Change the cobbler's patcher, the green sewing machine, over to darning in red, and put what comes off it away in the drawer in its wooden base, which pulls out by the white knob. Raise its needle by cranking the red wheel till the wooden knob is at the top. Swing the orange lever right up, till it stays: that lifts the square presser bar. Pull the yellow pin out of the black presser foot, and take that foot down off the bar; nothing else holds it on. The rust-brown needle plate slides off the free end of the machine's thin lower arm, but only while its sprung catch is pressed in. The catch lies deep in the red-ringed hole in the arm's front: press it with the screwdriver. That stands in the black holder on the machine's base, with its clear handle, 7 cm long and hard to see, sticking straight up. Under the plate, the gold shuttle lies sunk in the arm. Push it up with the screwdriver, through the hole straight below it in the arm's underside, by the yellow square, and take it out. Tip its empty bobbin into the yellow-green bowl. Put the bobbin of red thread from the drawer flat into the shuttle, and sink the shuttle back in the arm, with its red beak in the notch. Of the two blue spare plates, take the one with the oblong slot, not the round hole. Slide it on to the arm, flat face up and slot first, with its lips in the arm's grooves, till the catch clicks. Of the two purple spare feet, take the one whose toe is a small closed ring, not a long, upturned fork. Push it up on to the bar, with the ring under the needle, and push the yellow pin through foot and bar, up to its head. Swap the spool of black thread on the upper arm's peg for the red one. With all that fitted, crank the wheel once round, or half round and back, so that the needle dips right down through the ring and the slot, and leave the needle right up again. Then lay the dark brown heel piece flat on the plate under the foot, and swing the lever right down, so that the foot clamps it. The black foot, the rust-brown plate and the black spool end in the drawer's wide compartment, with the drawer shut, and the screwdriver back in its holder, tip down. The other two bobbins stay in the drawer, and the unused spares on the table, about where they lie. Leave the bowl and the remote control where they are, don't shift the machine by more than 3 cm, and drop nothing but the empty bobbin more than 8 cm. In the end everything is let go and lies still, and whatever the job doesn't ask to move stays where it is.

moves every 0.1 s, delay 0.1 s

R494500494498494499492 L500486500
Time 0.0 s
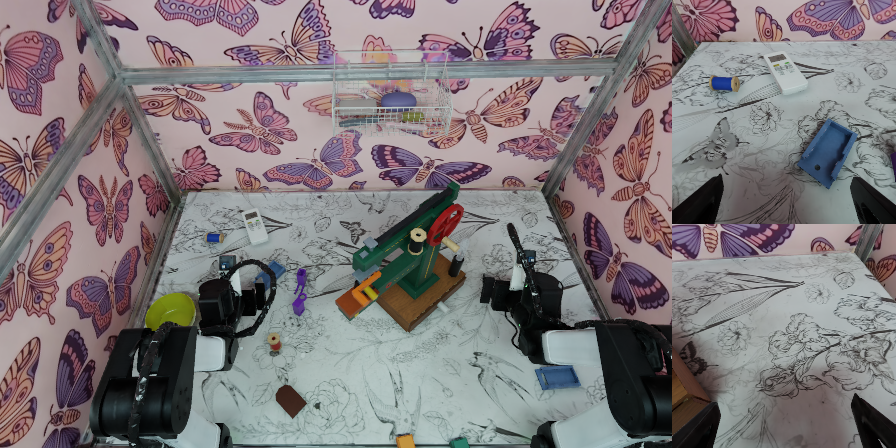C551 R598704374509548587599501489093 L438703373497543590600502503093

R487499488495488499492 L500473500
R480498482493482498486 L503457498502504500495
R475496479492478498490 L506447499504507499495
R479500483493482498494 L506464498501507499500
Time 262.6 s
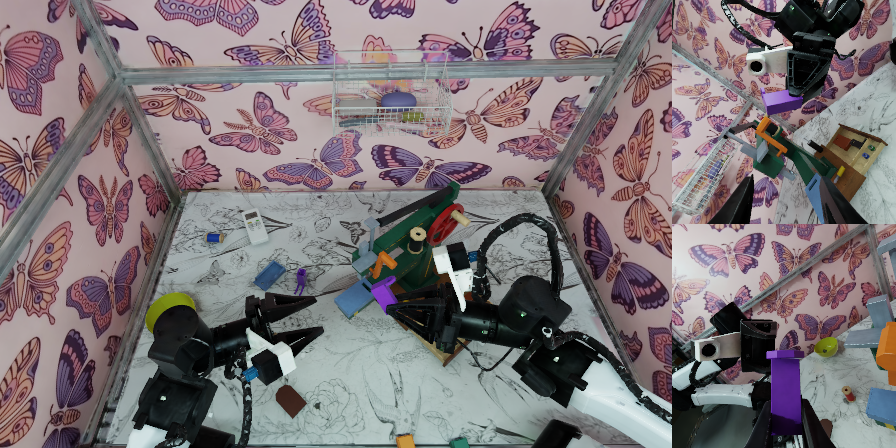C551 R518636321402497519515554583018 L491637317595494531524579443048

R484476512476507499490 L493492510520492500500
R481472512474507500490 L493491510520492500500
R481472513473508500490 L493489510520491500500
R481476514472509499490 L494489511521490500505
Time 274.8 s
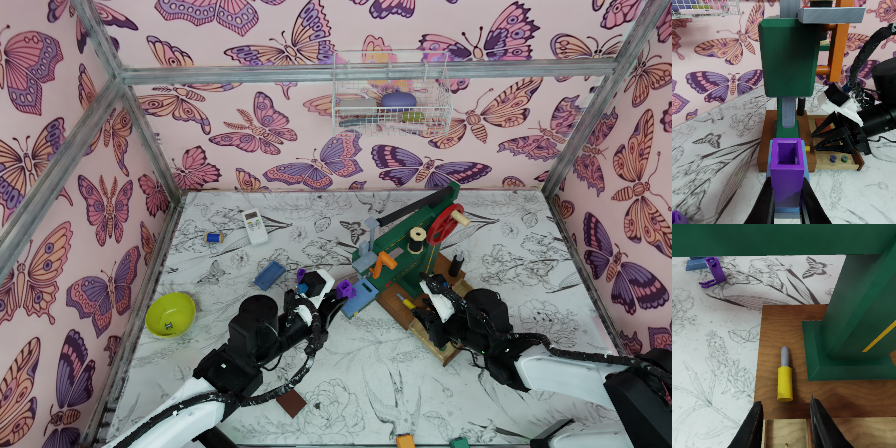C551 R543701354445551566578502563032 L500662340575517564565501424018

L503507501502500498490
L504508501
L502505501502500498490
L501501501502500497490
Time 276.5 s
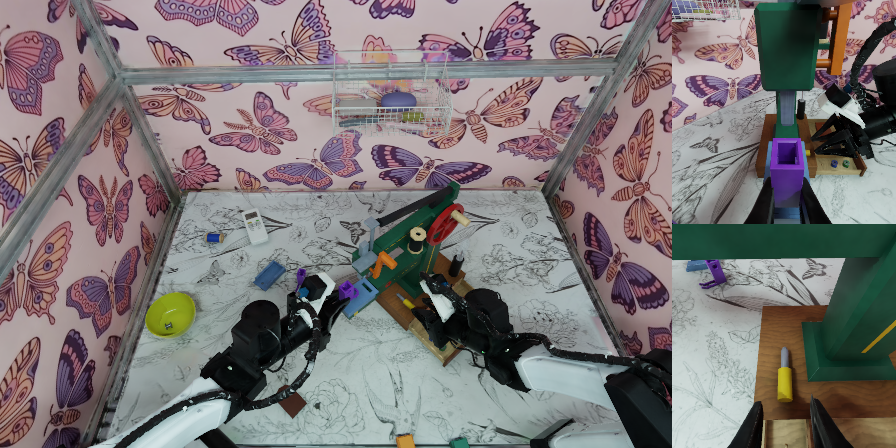C551 R543701354445550566578502563032 L501664341575513565565501424018

R494510507497500497495 L504510502
R492512508496500496495 L504507503500500499490
R491509510497500497500 L506501504
R490507510 L507497505
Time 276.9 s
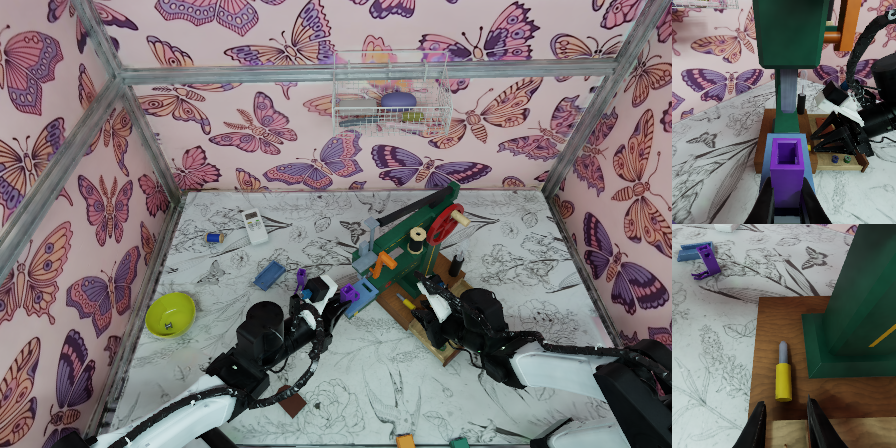C551 R543704355447554565578502562028 L502668342575515565565500424018

R492508509 L508497505
R492507509 L508496505
R493502509 L508496506
R493497508 L509496507
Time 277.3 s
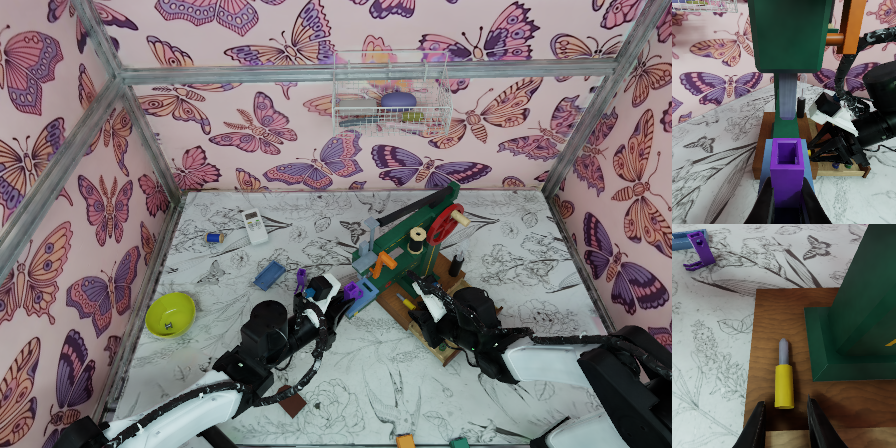C551 R542707355448557564578502562028 L503668343575513564565500424018

R493496507 L509496508
R494497506 L509496508
R494497506 L509496507
R494498505 L509497507
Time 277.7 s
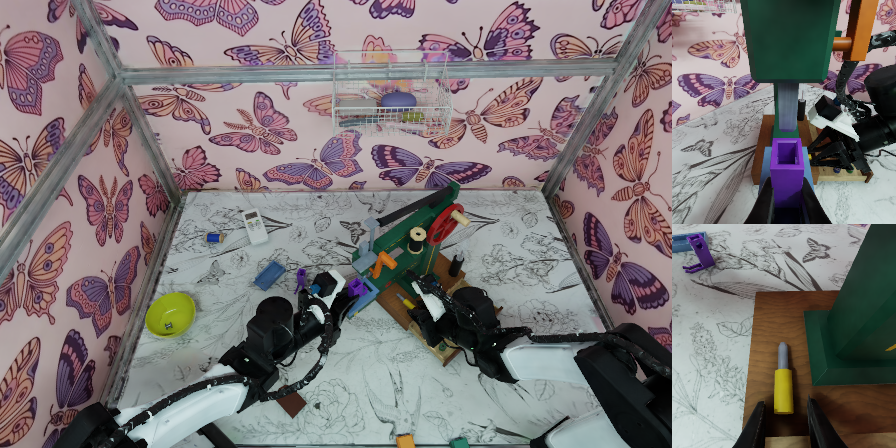C551 R542707356448556565578501562028 L506668345575513564565500424018

R495498504 L508497506
R498500502 L507498506
L505499505
L504499504
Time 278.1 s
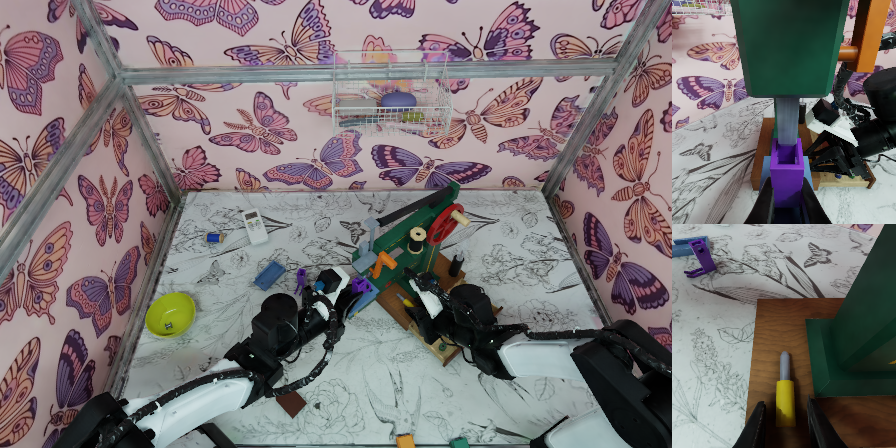C551 R540707357447555565578501563028 L507667346575512565565500424018

L503499502
L503500502
L503500502
L503500502
L502500502
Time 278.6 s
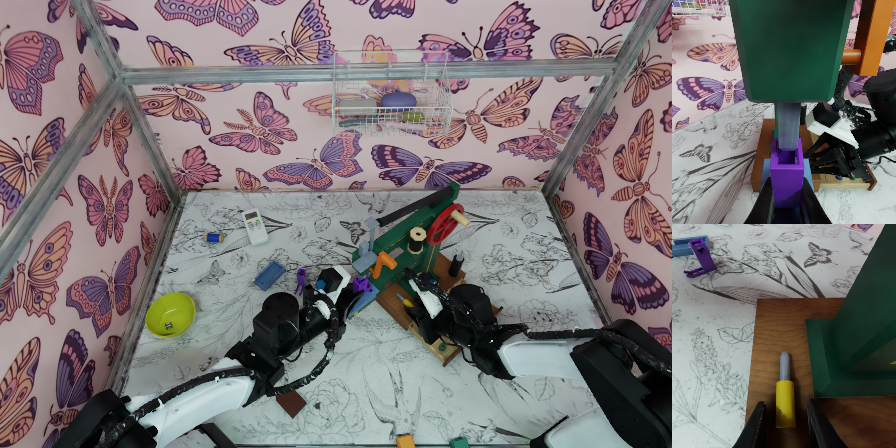C551 R540707358447555565578501563028 L508667346575512565565500424018

hold
hold
hold
hold
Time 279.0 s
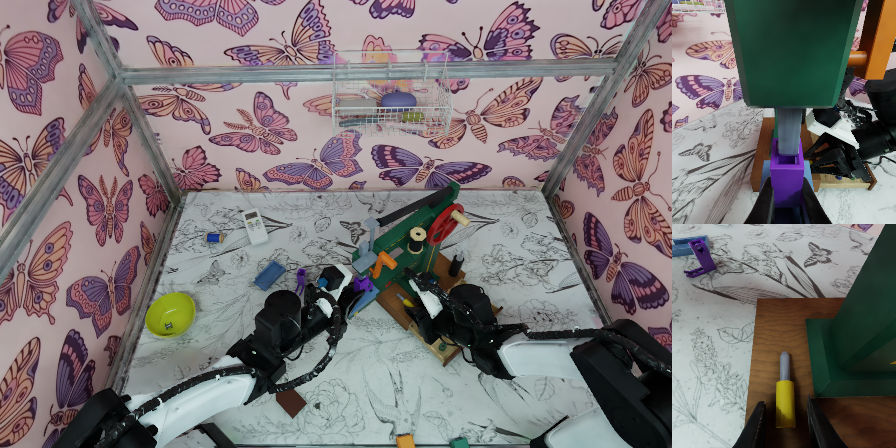C551 R540707358447555565578501563028 L508667347575513565565500424018

hold
R500500499499500500472 L500498500
R500500499499500500472 L500497499
R500500499499500500489 L500497499
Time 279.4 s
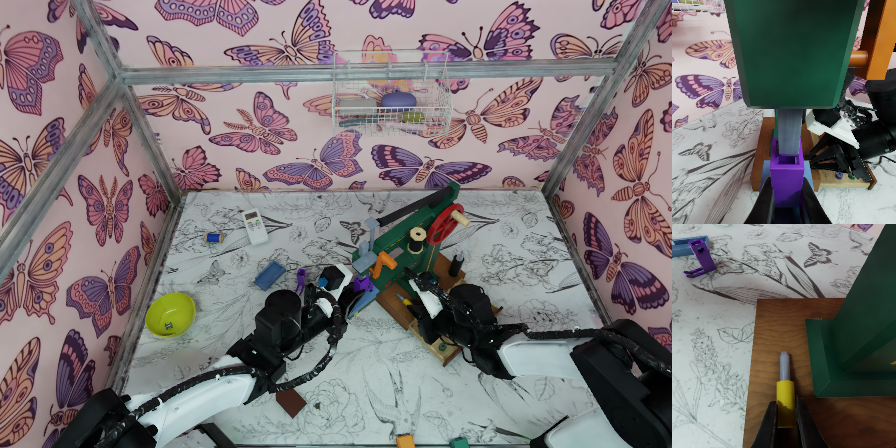C551 R540707358447555565578501563012 L508667347575514564565500424018

R500501499499500500489 L500497499
R500501499499500500489 L499497499
L499497499
L499497499
